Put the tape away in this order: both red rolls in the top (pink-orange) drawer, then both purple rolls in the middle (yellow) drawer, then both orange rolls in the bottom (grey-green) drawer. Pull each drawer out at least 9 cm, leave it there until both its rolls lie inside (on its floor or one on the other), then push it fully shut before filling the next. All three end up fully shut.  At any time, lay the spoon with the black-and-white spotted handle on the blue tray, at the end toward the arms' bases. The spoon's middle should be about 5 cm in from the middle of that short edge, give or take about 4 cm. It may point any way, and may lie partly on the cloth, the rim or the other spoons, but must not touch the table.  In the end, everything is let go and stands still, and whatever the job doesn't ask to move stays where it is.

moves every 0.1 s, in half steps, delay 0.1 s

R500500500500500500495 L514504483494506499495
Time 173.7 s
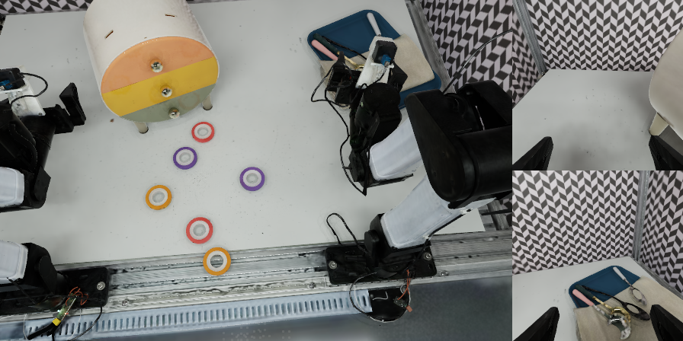C565 R553640376511504599599505488090 L394648364487519597599498514090

R500500500500500500495 L529510466488510499495
R500500500500500500495 L547514446482516498495
R500500500500500500495 L562518437478522498495
R500500500500500500495 L562528439474524500495
R500500500500500500495 L564542437468524499495
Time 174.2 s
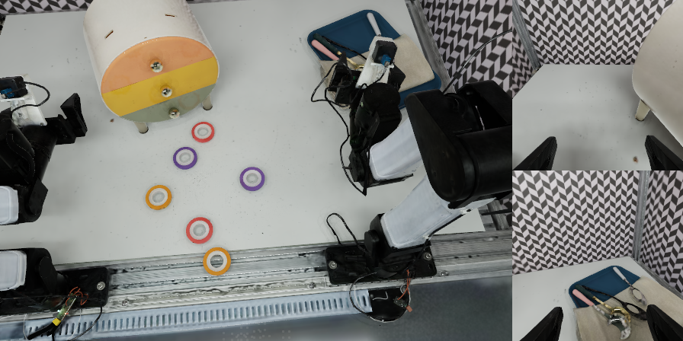C565 R553640376511504599599505488082 L399647356493523597600498508082

R500500500500500500495 L568552436462524501495
R500500500500500500495 L570556432460526502495
R500500500500500500495 L568558432459524504495
R500500500500500500495 L566564432457522506495
R500500500500500500495 L562564433459520506495
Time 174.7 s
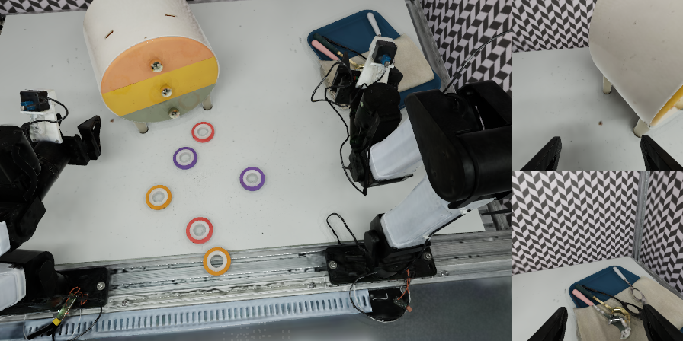C565 R553640376511504599599505488073 L414650345510537593600498490073

R485496493496496500495 L562556439461518509495
R469490487494490499495 L561544447465516509495
R459484482492486499495 L562532455467514507495
R442482473486480499495 L565518472473512508495
R429490468480478498495 L566512484475510508495
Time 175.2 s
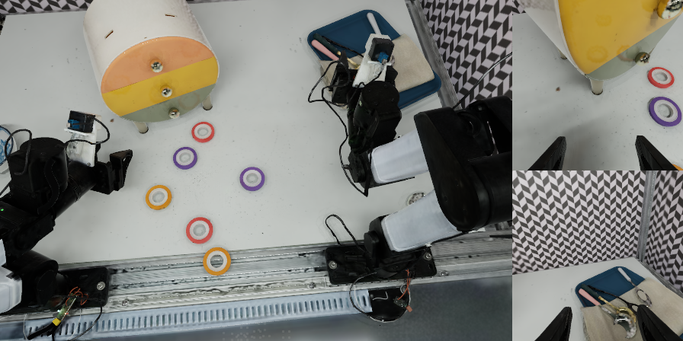C565 R549636375507505600600505493064 L430659334523556579596499472064

R419494465474474496495 L569514488475510508495
R419498467470474495495 L566508500479510508495
R423500467468476493495 L565500510481510508495
R423500465468476493495 L567492518483510507495
R448508475474484494495 L547490516490508503495
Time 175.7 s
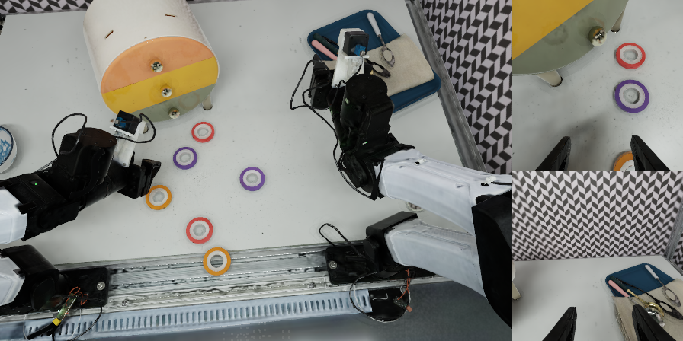C565 R532630368487514598599504513055 L444664331527572564592500461055

R452506474477486492500 L547494516488510505495
R446500471477484492500 L551498517483514507495
R427480465479478492500 L568496524479520508495
R448474475486486497500 L555492517486516505495
R452478474486486495500 L551494517485518509495
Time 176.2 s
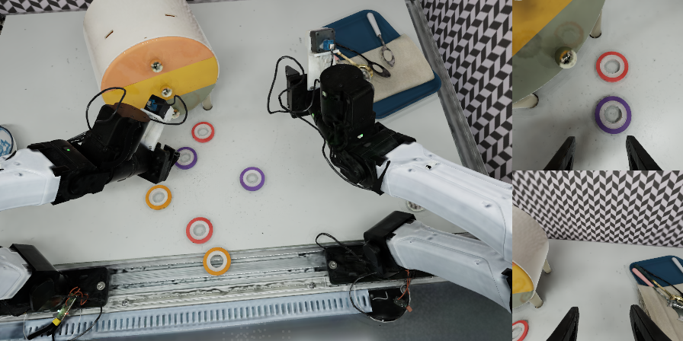C565 R518629362473528592596501528051 L454663337527579555589500455046

R449484469483486492500 L551500517481520512495
R431474464483480492500 L564500528479524514495
R450472475488486495500 L549498516483520511495
R458484480487488493500 L539502510483520511495
R464494479485490491500 L532508505483518511495
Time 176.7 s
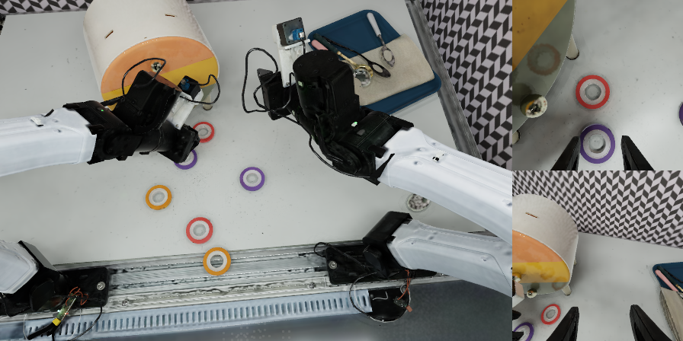C565 R506625356462536585591500540051 L465662343528585545585501447037

R456488478487488493500 L535510511483518511495
R458482480490488497500 L531508511485516509500
R467484483492490497500 L524506506487514509500
R475488488494494497500 L516504501489512507500
R477488488494494499500 L510510499491508505500
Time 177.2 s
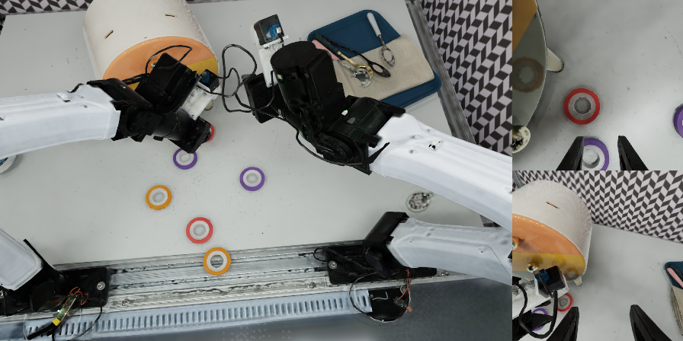C565 R499624353458544579588498547051 L470664347527589537580501440031

R479486490496494500500 L506514497494506503500
R479482492496494502500 L506518497494506503500
R477480492496494502500 L506518499496506502500
R475480490496494502500 L508518501496504502500
R477482490496494502500 L510514503
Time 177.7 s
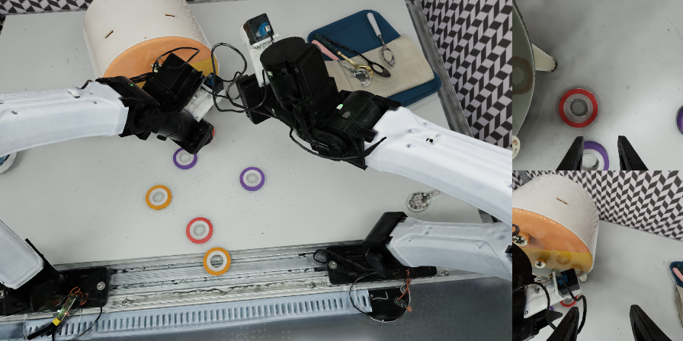C565 R496623351457548577586498550051 L471666347526591533579501438031

R483486492498496502500 L510508505
R488488495 L510502505
R490488497 L510498505
R490486497 L510498505
R492486499 L510498505
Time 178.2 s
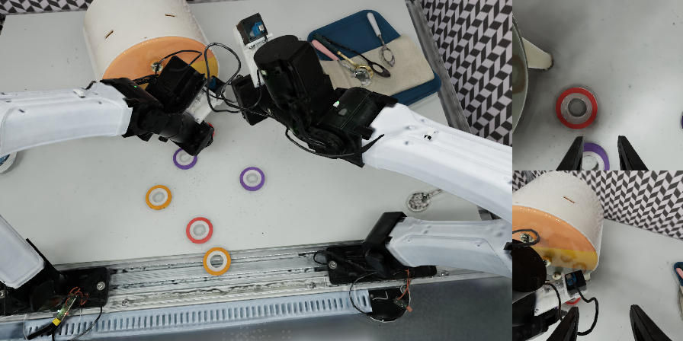C565 R495623350456549575585497552051 L471668346525591532578501438031

R492484499 L510498505
R492484499 L510498505
R492484499 L510498505
R492484499 L510496505
R492484499 L510496505
R492486499 L510496505
R492488499 L510496505
R492488499 L508496505
R494490499 L506496503
R496494500 L506496503
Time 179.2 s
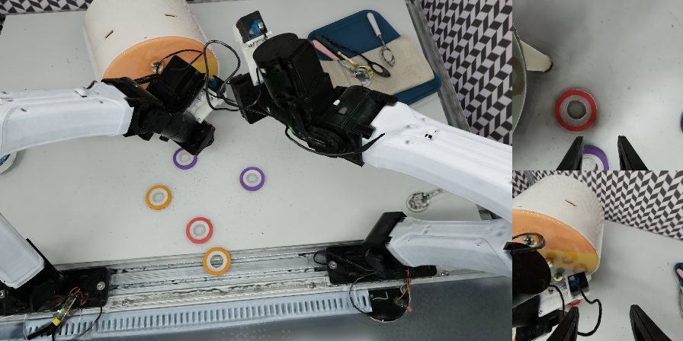C565 R494622350456549575585498552051 L471668347525591532578500438031

R496494498 L506496503
R496494498 L506496503
R496494500 L506496503
R496494500 L504498500
R496494500
R496494500
R496494500
R496494500
R496496500
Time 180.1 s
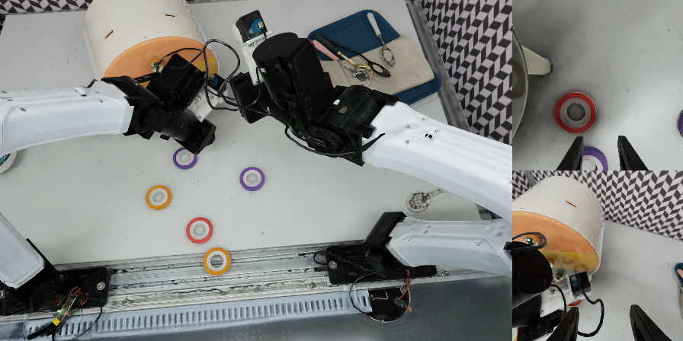C565 R494622350455549575585498552051 L472668347526591533578500437031

hold
hold
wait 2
L499512508
L498522518
L500530528
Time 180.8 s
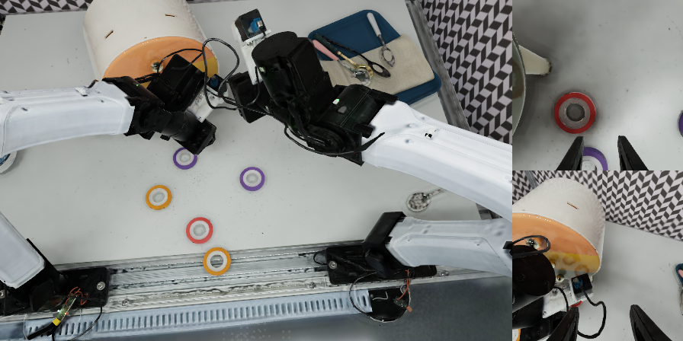C565 R494622350455548575585499552051 L472669347526591532578500437031

L499528534
L499512534
L497510530504498496500
L498510524504498496500
L496510520
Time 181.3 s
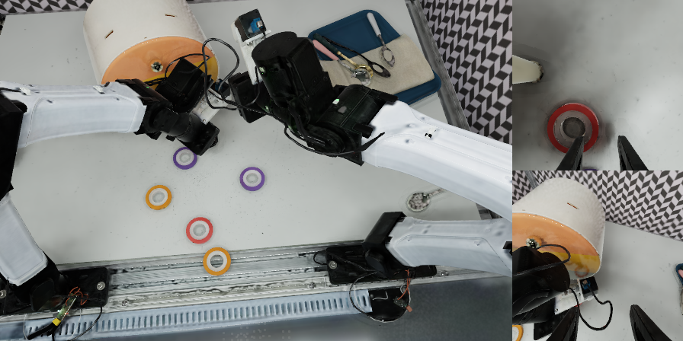C565 R494622350455548575585499552051 L473675350526592530577500436031

L495512516
L493512513
L491516511
L489522507
L486526505
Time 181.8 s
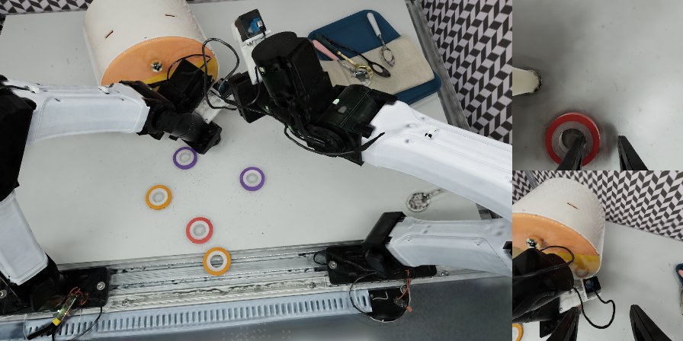C565 R494622350455548575585499552051 L474676352527591532576500435031

L484524503
L482520498
L480520496
L480520496
L480520494496498504500
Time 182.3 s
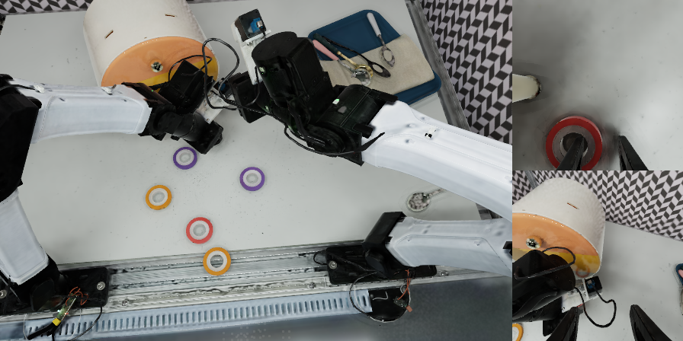C565 R494622350455548575585499552051 L475677353528590533576500435031

L480520494496498504500
L480520494496496504500
L480520494496496504500
L478520494496496504500
L478520494496496504500
L478520494496496504500
L479520492494496503500
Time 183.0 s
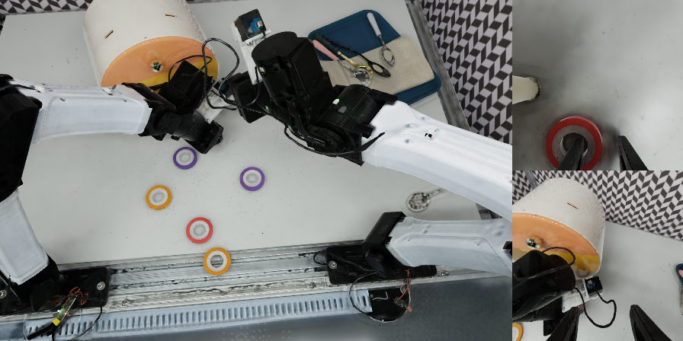C565 R494622350455548575585499552051 L475677353528590534576500435031

L479520492494496503500
L479520492494496503500
L479520492494496503500
L479520492494496503500
L479520492494496503500
L479520492493496505500
L484514495496498504500
L484514495496498504500
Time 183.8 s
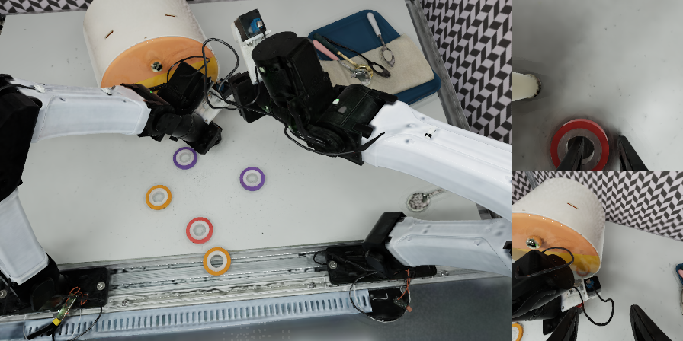C565 R494622350455548575585499552051 L474677353529590533576500436031

L484514495496498504500
L485514493495498506500
L485514493495498506500
L485514493495498506500
L485514493497498506495
L485514493497498506495
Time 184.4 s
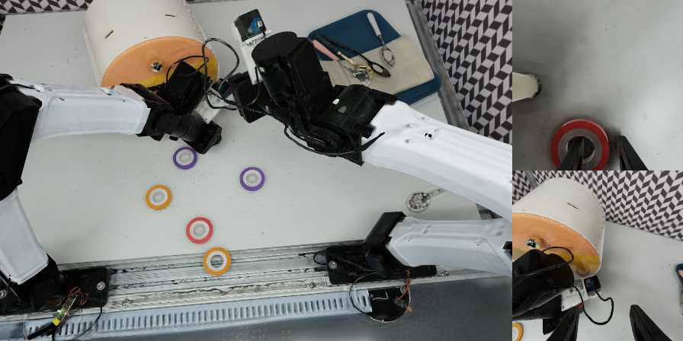C565 R494622350455548575585499552051 L474677353529590533577499436030

L487514493495498506494
L489514491495498506494
L489514489495498506494
L491514487495500506494
L493514487495500506494
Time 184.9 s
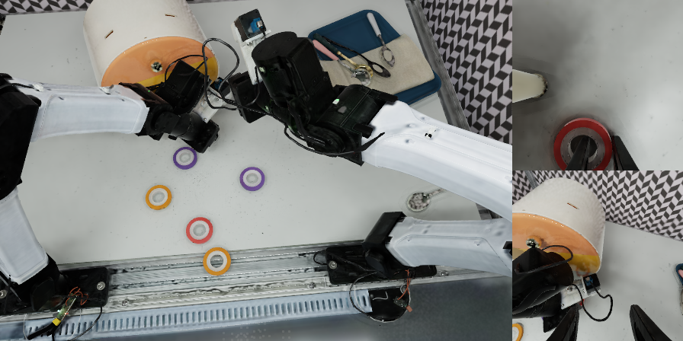C565 R494622350455548575585499552051 L473677354528590534577500437020

L493514487496500504494
L493514487496500504495
L493512485496500504495
L496490482494500503507
L496468476494500503500
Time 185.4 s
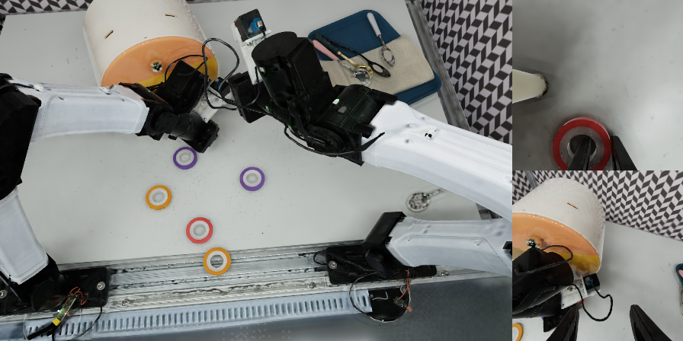C565 R494622350455548575585499552051 L473677354528590534577500437019

L487442465496504504500
L476418456500506502500
L477404462504506496500
L469402461509510493500
L461412460509512493500
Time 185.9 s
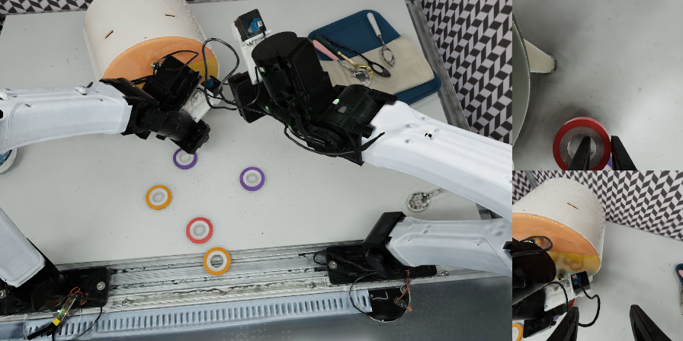C565 R494622350455548575585499552051 L469671349527591532577500436019

L452420454509516493500
L463436469507512495500
L462434475509514493500
L460432474511516491500
L447424469511518489500
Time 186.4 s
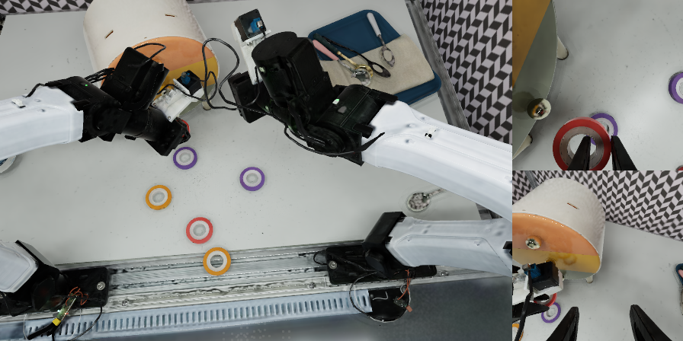C565 R494622350455548575585499552051 L461658342533588533572499431019

L460432476511516491500
R486500499502500502500 L463430483511518489500
R470502497504502504500 L460436480509520491500
R460502498508504505500 L445426481509522489500
R472498503508508505500 L461434483511520491500
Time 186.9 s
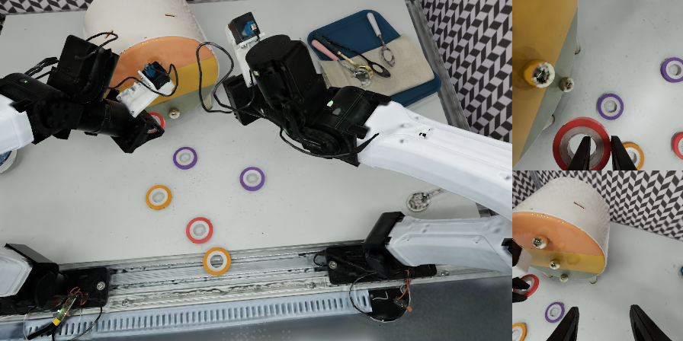C565 R490622349453548574584499554051 L450647340540585535568498427019

R463492509511514507500 L468426479511520489500
R449490510515516509500 L470418477513522489500
R431490508517518512500 L458402476513520487500
R451482512515516511500 L468414481515518489500
R450472516519520516500 L472418475513520489500
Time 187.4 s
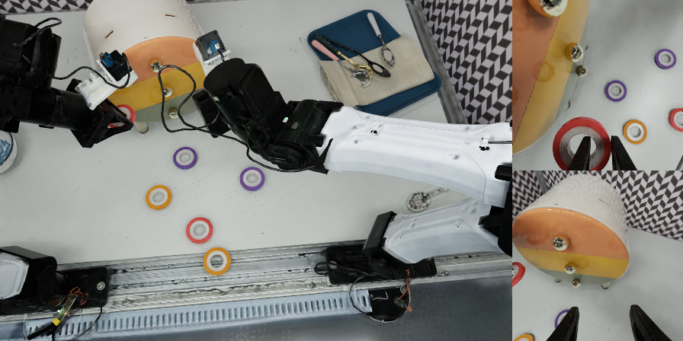C565 R478627347454545576585497553051 L440637338546582535564498423019

R442466517520522518500 L473426469509520489500
R423474511521520516500 L463416469509518489500
R447480511517518514500 L478426472511518491500
R454482522515518513500 L487434471511518491500
R459478530515518513500 L493444469509518493500
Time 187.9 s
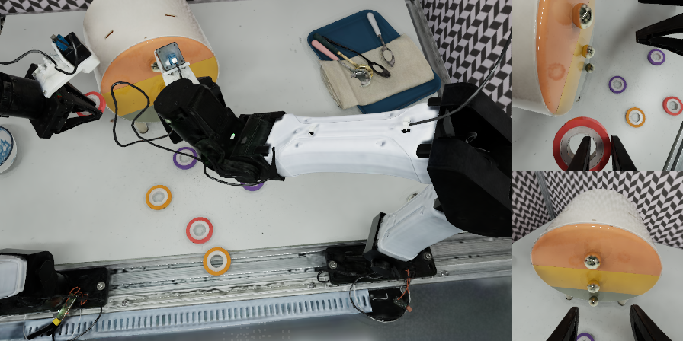C565 R465627347455537582587496549051 L431628336550579535560497420019

R451480530515516511500 L488446475509514493500
R463490531511512509500 L498454480509512493500
R479494534508510505500 L507464485509510495500
R491490531508510505500 L511472485507508495500
R495490534506508503500 L511472491507506495500
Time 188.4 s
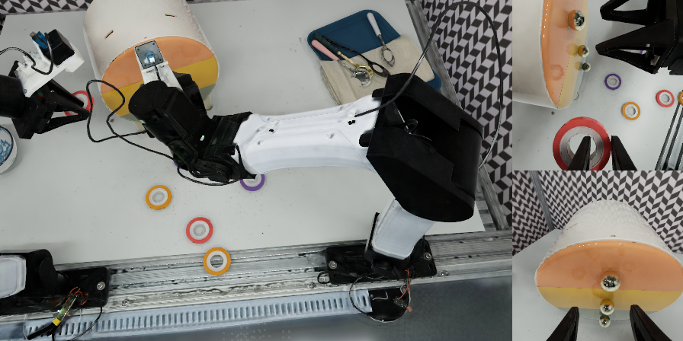C565 R455627351458530586589499545051 L429624333554578533556497417018

R499494534506508501500 L511472493509506495500
R499498534504506498500 L509472493509504495500
R500498528504506498500 L509472493508504497500
R498500526 L509472495508504497500
R496500526 L509472495508504497500
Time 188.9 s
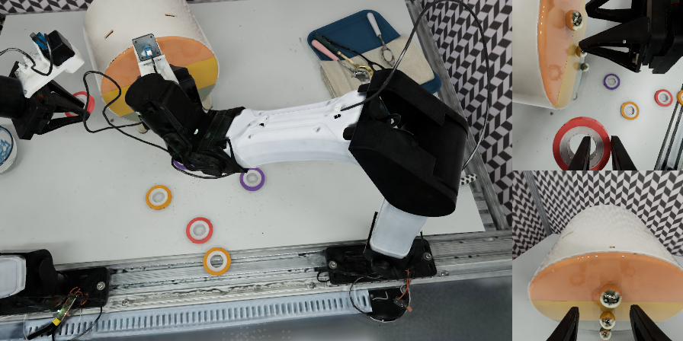C565 R454627354459528587591500543051 L429624333554578532555496416018

R496502528 L509472495508504497500
R498502524 L509472495508504497500
R498500518 L509472495508504497500
R499498514 L509474495508504497500
R499496512 L507480495506502497500
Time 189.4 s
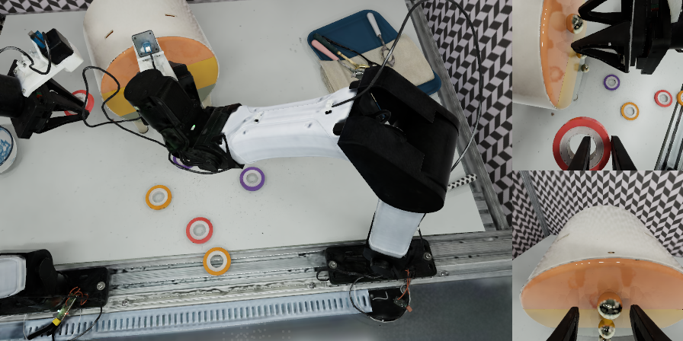C565 R453627357460527588591500542051 L429622333555577533555497416018

R499498512 L505488494
R501500512 L502494496
R501500510 L502496498
R501500510 L502496498
R501500510 L502496498
R501502510 L502496498
R501502510 L502496498
R501500510 L502496498
R501500508
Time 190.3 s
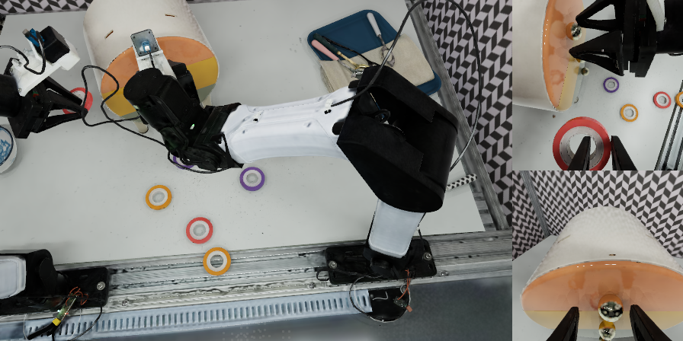C565 R453627357460527588591500542051 L430621332556576534554498416018

R501500508
R501500508
R501500508
R501500508
R499500506
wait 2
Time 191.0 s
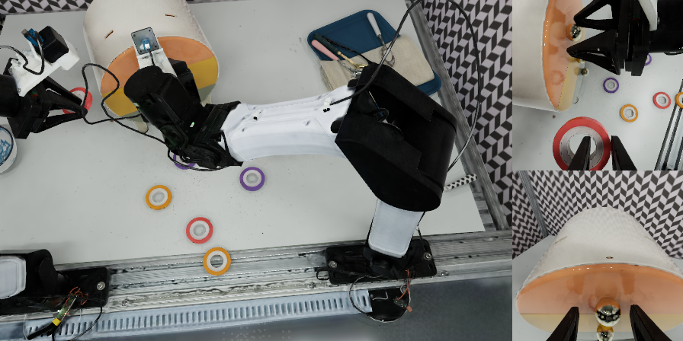C565 R453627358461527588591499541051 L430620332556575534554498416018

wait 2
R501502508500500500495
R501504516500500500495
R501504514500500500495
R501502510500500500495
R500500502500500500495
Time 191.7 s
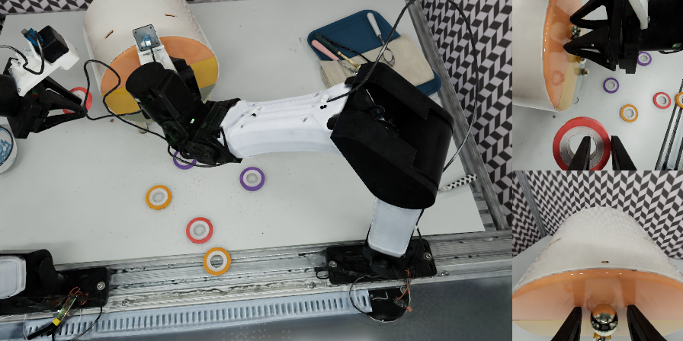C565 R453628360461527588591498541045 L430620332556575535554499416018

R498500500500500500495
R498500500500500500495
R498500500500500500495
R500500500500500500495
R500498500500500500495
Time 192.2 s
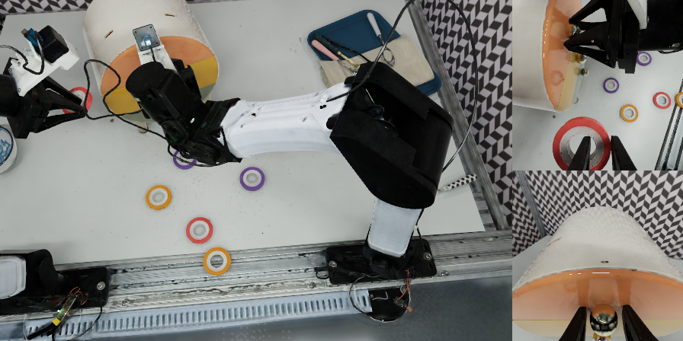C565 R453628361461527588591498541036 L430620332556575535554499416018

R500498500500500500495
R500500500500500500495
R500500498500498500495
R500500500500500500495
R500500498500500500495
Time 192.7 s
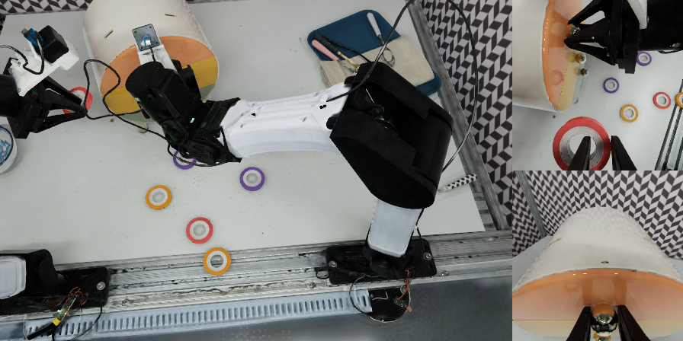C565 R453627361461527588591498541027 L430620332556575535554499416018

R500500500500500500495
R508500481500500500495
R515500465500500500495
R529500442500500500495
R541500419498500500508
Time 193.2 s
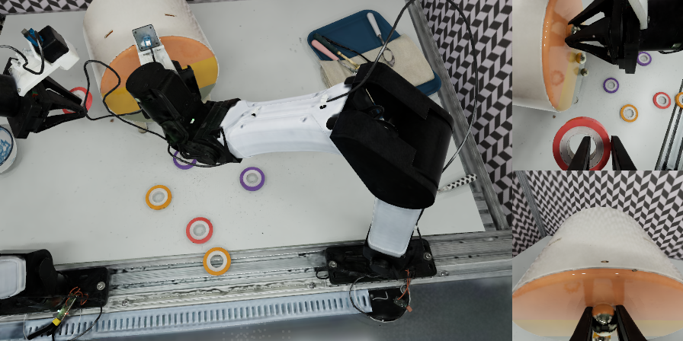C565 R454627360461527588591498541024 L430620332556575535554499416018

R546500408
R544500414
R536500435
R531498445
R529498450
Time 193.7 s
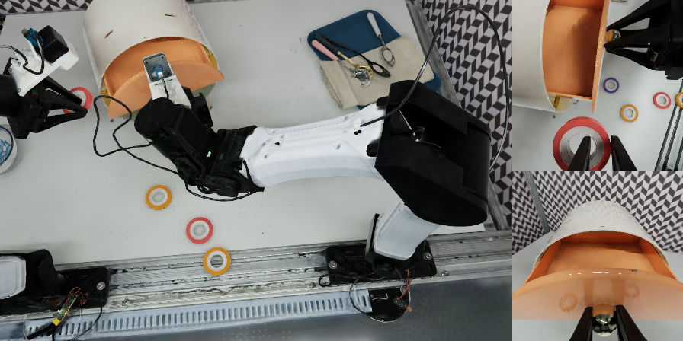C565 R460627346461527588591498541024 L430620332556575535554499416018

R529498450
R528498454
R525498462
R523498466
R523498468
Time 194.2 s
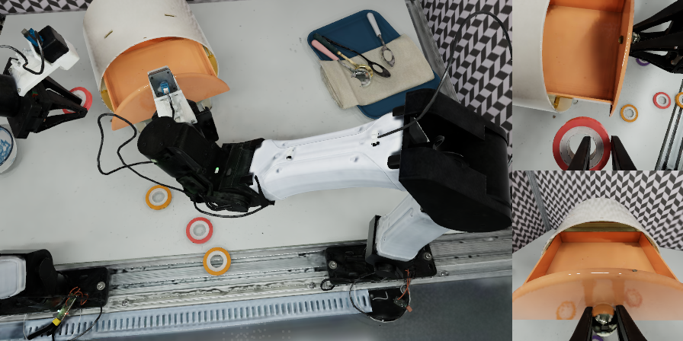C565 R462627340462527588591498540024 L430620332556575535554499416018

R523498470
R521498470
R521498472
R518498478
R518498481
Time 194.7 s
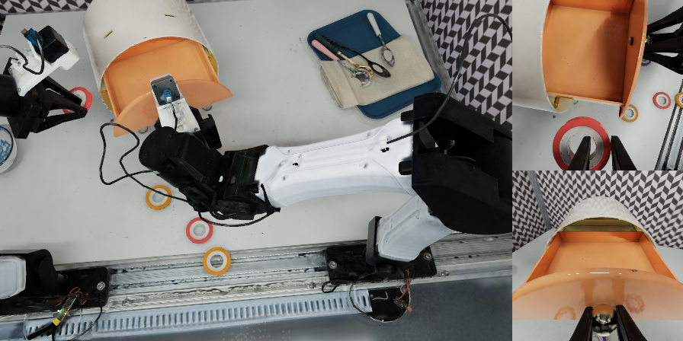C565 R463627337462527588591498540024 L430620332556575535554498416018

R515498485
R515498485
R515498485
R515498485
R515498485
R513498489
R508498497
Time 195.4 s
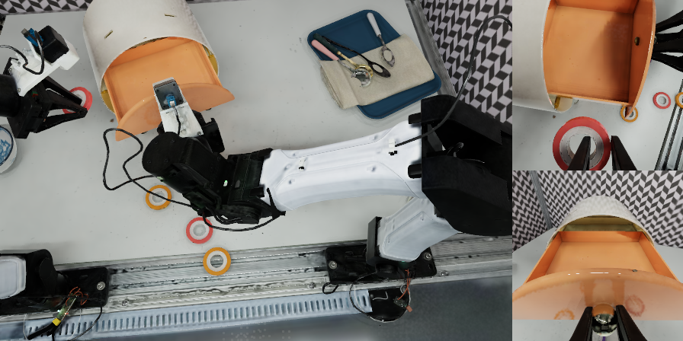C565 R465627335461527588591498541024 L430620332556575535554498416018

R504498500
R502496502
R502498502
R502498502
R502498502
R502498502
R502496502
R502496502
R502498502
R502498502
R502498502
R502496502
R502498502
R502498502
R502498502
R502498502
R502498502502502502527 L515500509495504506500
R502498502502502502527 L530500519493508509500
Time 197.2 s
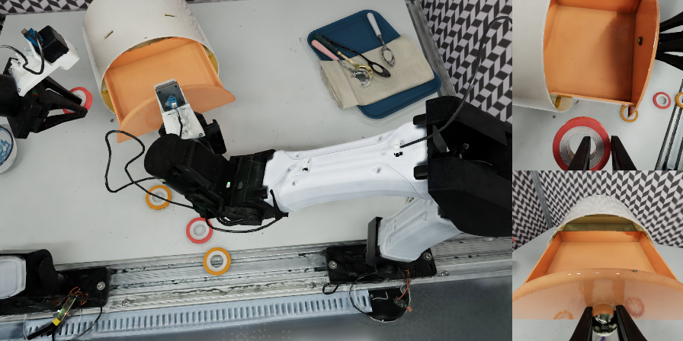C565 R465627334461528588591498542029 L430620332556575534554498416018

R502498502502502500515 L551502533486510519500
L559508539484508527500
L545510534484504527500
L541514534485502529500
L539514536483502533500
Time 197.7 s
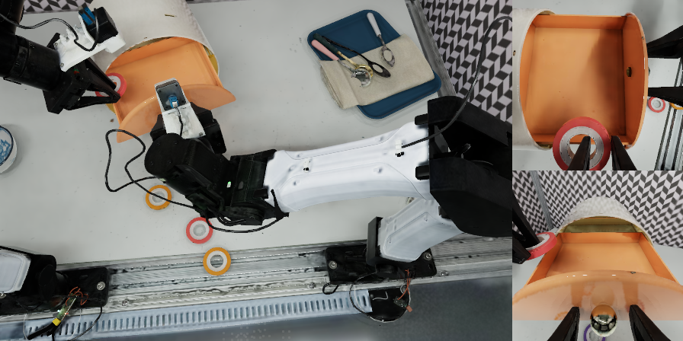C565 R465627334461527588591499541050 L444618338553582523543497410018

L539514536485502533500
L539528532485504533500
L528540525487502531500
L522542522487502529500
L511546517492500521500
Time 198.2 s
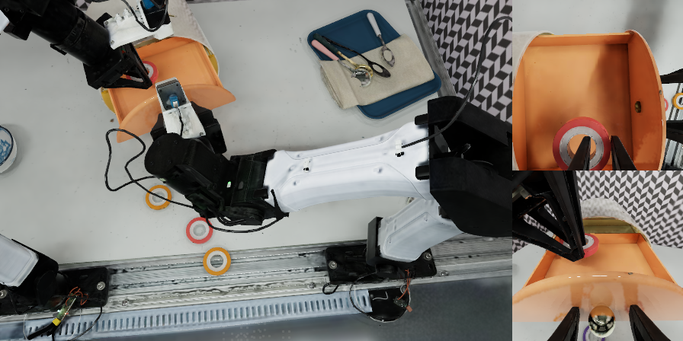C565 R465626335461526588591499541050 L455620346541590514538497407018

R500504500 L499546512495498516500
R500504500 L491544507497496512500
R500504500 L493544507499496510500
R500504500 L495538508499498510500
R500504500 L497534510501498508500
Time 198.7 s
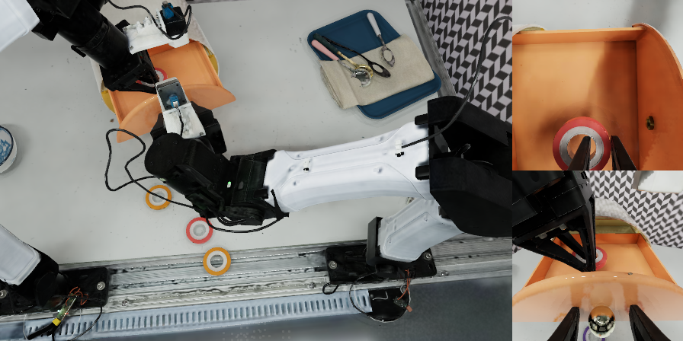C565 R465626335461526588591499540050 L457625347536593510538496407018

R500504500 L497532510501498506500
L495538510499498506500
L495538508499498506500
L497534510499498506500
L495528508501498506500
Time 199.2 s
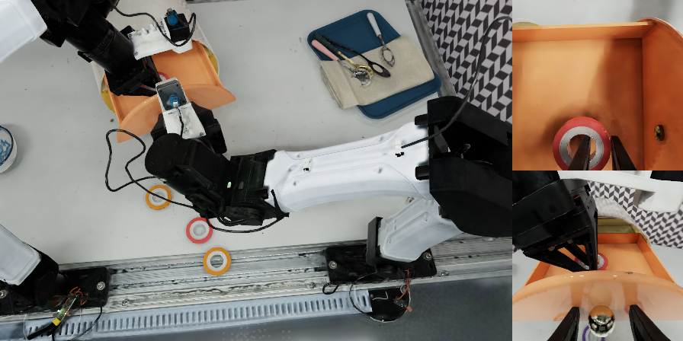C565 R466627335461526588591498541050 L457629347536593510538496408018

L495524508501498506500
L493524505499500508500
L494520503499500508500
L494520503499500508500
L494520503499500506500
L494520503499500506500
L494520503499500506500
L494520503499500506500
L494520503499500508500
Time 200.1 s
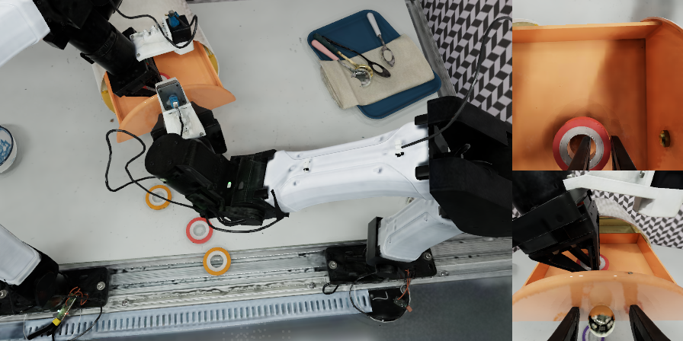C565 R466627335461526588591498541050 L458629348536593511538496408018

L494518503499500506500
L496514504
L496512502
L496510502
L496510502
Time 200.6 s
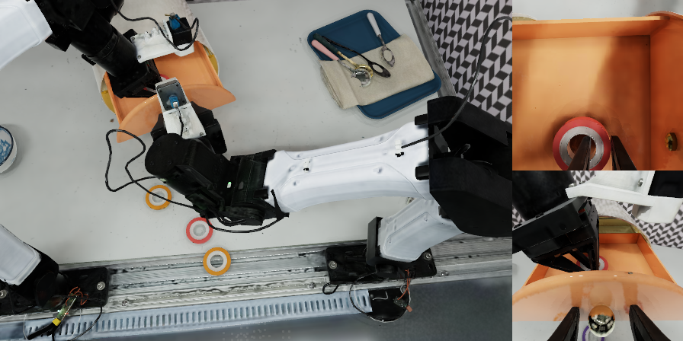C565 R466627335461526588591498541050 L457631348535593511538497408018

L496510502
L496510502
L496510502
L496508502
L496510502
L496508502
L496508502
L496508502
L498508502
L498508502
R503480492492500497512 L498508502500500504514
R505458484486500495512 L498508502500500504513
R531444487480500494507 L494486497498500504508
R559432493478500498500 L492466495
R562450498480500500500 L492462495
